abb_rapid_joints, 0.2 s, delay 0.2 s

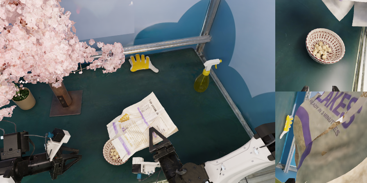R joints 92 63 8 62 82 -118, 163 -112 200, 99 15 0, -5 33 94, 66. L joints -1 53 29 -42 57 41, 174 162 137, 21 -84 -49, -86 -40 32, 28. Camera -98 11 807, 59 -14 -80, -22 -98 1
T_ROB_R: MoveAbsJ [91.6,62.7,8.3,62.4,82.3,-117.5], vmax, fine, tool0;
T_ROB_R: g_MoveTo 66.1;
T_ROB_L: MoveAbsJ [-1.2,52.7,29.2,-42.1,57.1,40.6], vmax, fine, tool0;
T_ROB_L: g_MoveTo 28.2;

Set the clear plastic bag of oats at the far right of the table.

T_ROB_R: MoveAbsJ [83.4,71.5,4.5,79.8,77.4,-107.7], vmax, fine, tool0;
T_ROB_R: g_MoveTo 25.0;
